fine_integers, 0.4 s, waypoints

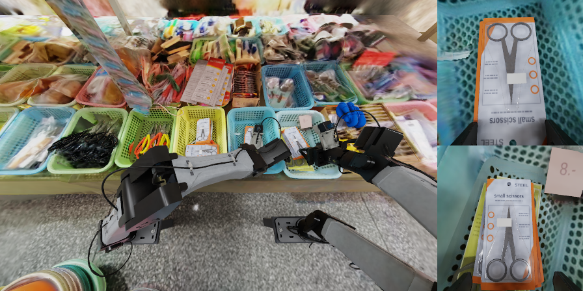R 284 -381 102, 65 11 -75, 28 -96 10, 75. L 300 -155 59, 65 -15 -74, -18 -98 4, 64. Camera 54 -11 575, 46 0 -89, -1 -100 -1
28377,-38062,10199,-28994,-4652,-11021,7526,30027,-15475,5948,28288,-2337,10758,6377

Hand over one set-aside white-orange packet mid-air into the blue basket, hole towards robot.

28224,-38222,10029,-29104,-4428,-11005,7612,31127,-15267,5308,28213,194,12117,5715
